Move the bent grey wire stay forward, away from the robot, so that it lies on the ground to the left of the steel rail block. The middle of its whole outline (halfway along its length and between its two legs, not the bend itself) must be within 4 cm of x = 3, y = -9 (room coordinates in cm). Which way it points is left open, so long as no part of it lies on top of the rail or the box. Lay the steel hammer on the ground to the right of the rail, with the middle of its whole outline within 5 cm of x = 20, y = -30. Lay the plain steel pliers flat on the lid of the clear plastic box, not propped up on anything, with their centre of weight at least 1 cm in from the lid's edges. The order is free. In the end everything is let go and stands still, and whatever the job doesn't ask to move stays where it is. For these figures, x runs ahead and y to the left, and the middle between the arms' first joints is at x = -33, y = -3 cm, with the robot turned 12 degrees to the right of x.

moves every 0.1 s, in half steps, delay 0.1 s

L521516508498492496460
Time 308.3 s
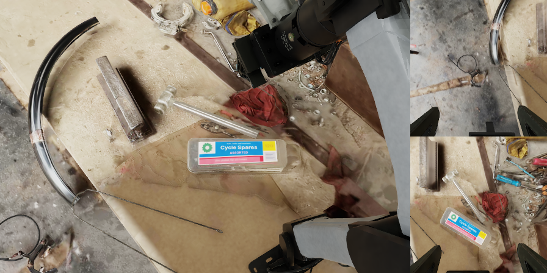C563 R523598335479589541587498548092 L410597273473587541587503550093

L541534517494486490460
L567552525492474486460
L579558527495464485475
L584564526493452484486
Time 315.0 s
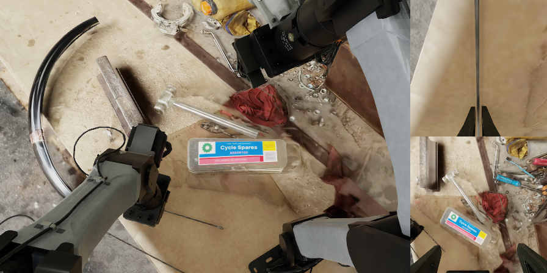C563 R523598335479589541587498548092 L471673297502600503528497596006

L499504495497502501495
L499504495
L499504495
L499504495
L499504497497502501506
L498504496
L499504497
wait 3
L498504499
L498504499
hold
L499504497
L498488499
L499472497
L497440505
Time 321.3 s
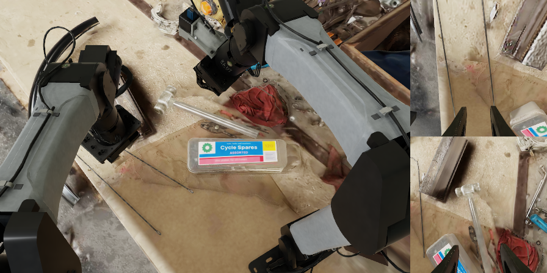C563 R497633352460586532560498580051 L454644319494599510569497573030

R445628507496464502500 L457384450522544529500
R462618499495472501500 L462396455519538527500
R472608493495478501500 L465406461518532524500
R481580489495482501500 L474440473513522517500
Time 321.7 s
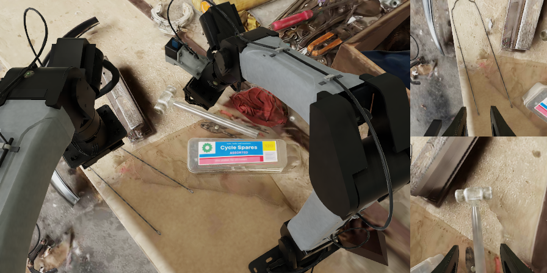C563 R491652356456586526549499587050 L449631312487597520582499557030

R484560488496486502500 L481468482509512512500
R488536489496490502500 L486486488507506508500
R489520487496492502500 L490490494508502507500
R491512488496494502500 L491480495510500506500
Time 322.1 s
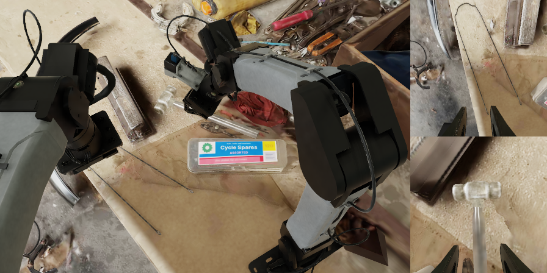C563 R491659355455586524546499589050 L448633310485597520585502552030

R490510490496494502500 L490470497510500506500
R490510490496494502500 L490464497511500504500
R490510490497494501500 L492462498513500505500
R492510491497494501500 L492462498513498505500
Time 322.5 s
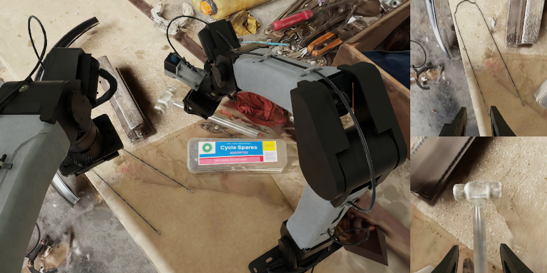C563 R490659355455586524546500589050 L448634310485597519585503552030

R492510491497494501500 L492460498511498504500
R493512492497494501500 L492458498513498505500
R493510492 L492458498513498505500
R493510492 L492460498511498504500
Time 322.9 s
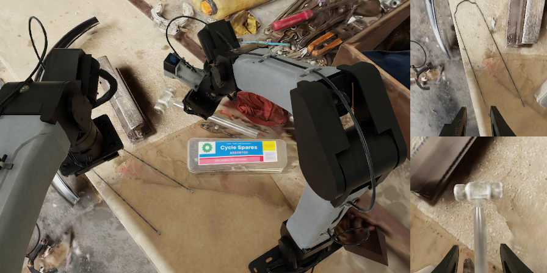C563 R490659355455586524545499589050 L448634310485597519585503552030

R493510492 L492460498511498504500
R493510492 L492458498513498505500
R493510492 L492458498513498505500
R493510492 L492460498511498504500
R495506493 L492460498512498503500
R496504495 L492460498512498503500
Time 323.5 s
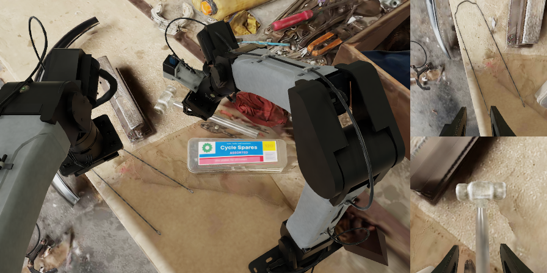C563 R490660354454586522544500590050 L448634310484597519585503552030

R498504496 L492460498512498503500
R499504497 L494460499512500503500
R499504497 L494460499512500503500
R499504497 L494464499511500504500
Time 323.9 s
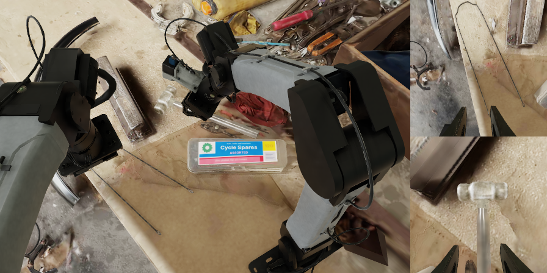C563 R489660354454586522543500590050 L448633310484597521585503552030

R499504497 L496470500510500503500
R499504497 L496472500508498502500
L496472500508498502500
L496472500510498503500
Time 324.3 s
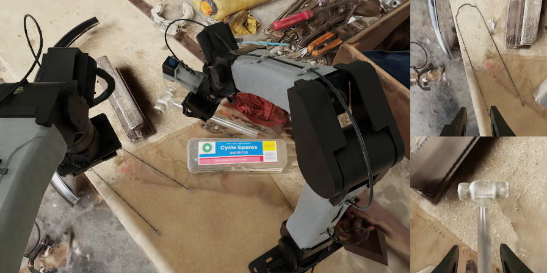C563 R490660354454586521543501590050 L448633310484596521585502552030

L496472500510498503500
L496472500508498502500
L496472500508498502500
L496474500508498502500
L496474500508498502500
L496474500508498502500
L496474500507498504500
R502516504 L496474500507500504500
R504528509500502500500 L496474500508498502500
R507536508 L496476500508500502500
R509532508 L497476501508500502500
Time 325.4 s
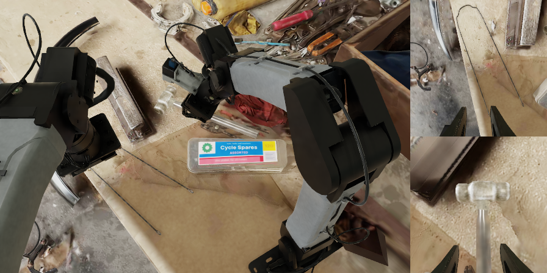C563 R489663355453586522543500590050 L447632309484596522585502552030

R508518507 L496478500505500503500
R507512504 L497482501505500503500
R509512505 L497482501505500503500
R509516505 L497482501505500503500
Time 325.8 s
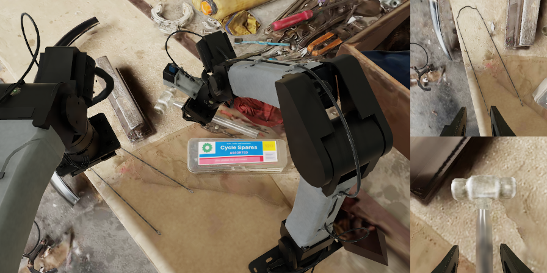C563 R489666355453586521543501590050 L447632309484596522585502552030

R507518504 L497482501505500503500
R507518504 L497482501
R509514505 L497482501505500503500
R510508503 L497482501
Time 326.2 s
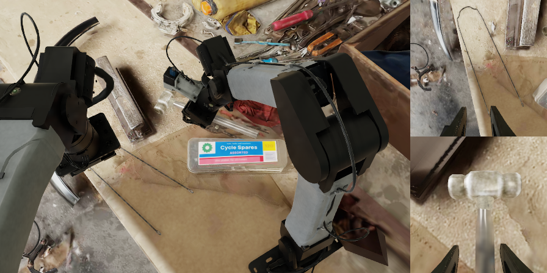C563 R489669355453586521542501591050 L447631309483596523585502552030

R510504503 L499486502
R510504503 L499490502
R510504503 L501492503
R510504503 L501492503
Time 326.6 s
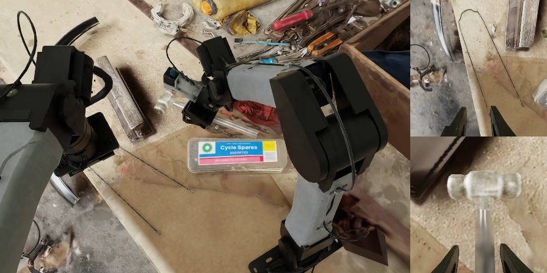C563 R489670355453586522542500591050 L447630309483596524585502553030

R510504503 L501492503
R510504503 L501492503
R508504502 L501492503
R508504502 L501492503
R508504502 L501494503
R508504502
R508504502
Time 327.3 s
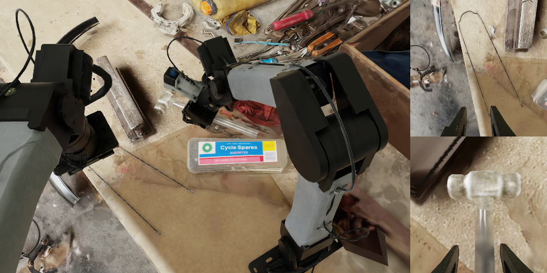C563 R489670355453585521542501591050 L447629310483595524585502553030

R508504502
R506504501
R506504501
R506504501
R506504501
R506504501
R506504501
R504504500
R504504500
R503504499
R503504499
R503504499
R503504499
R503504499
R503504499
R503504499
R503502499
R503502499
R503504499500502500460
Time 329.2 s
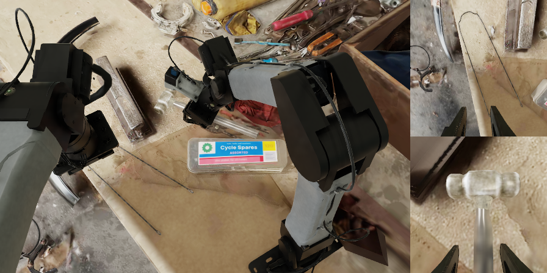C563 R489669355452585521543501591050 L447629310483595525585502552030

R503502499500502500460
R498502492497500501472
R495502493497500501482
R495502493497500501482
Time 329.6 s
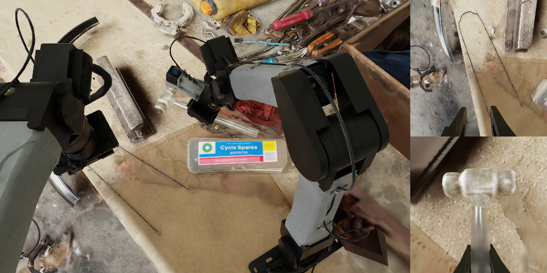C563 R490670356453585523544500590020 L447629310483595525585502552030

R495502493497500501482
R496502491
R496502491
R498502492
R497502494
R497502494
R496502491
R497502494
R498502492
R498502492
R498502492
R496502491
R497502494
R497502494
R493480496498500503490
R488458500499500506490
R481420510503500511490
R472384521507498516490
R452348546515502522490
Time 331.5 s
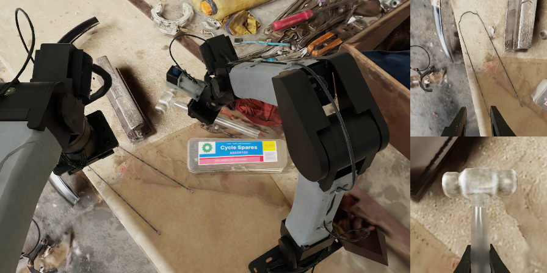C563 R491669354455588518544504590020 L447629310483595525585502552030

R449356552521502524490
R446364557528500528490
R430338568532500532490
R434346559529498530490
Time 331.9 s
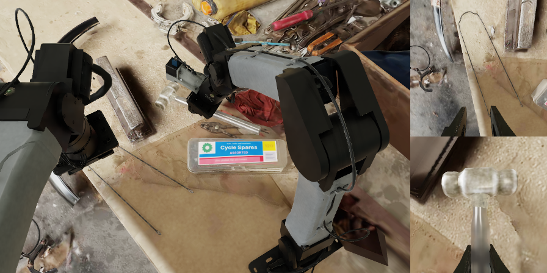C563 R491665356457589517548506588020 L447629310483595525585502552030

R436354558530496531490
R425374565527500529490
R413386574525504528490
R416388569526504527490
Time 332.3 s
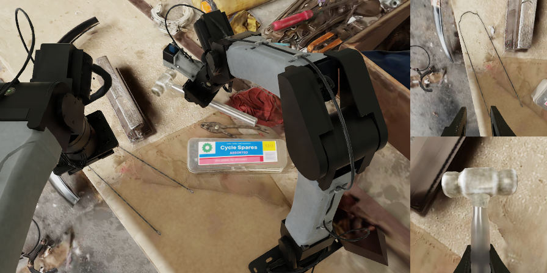C563 R488659362456587522552504586020 L447629310483595525585502552030

R410384575526506527490
R425382561524502526490
R435382552526500527490
R443384539524496526490
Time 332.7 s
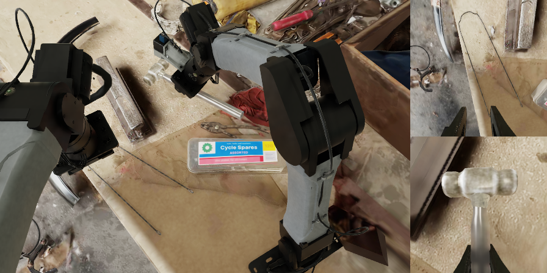C563 R483660368457587525556504583020 L447629310483595525585502552030

R426384559526502527490
R425384558526500527490
R431382550526498527490
R424380560526500527490
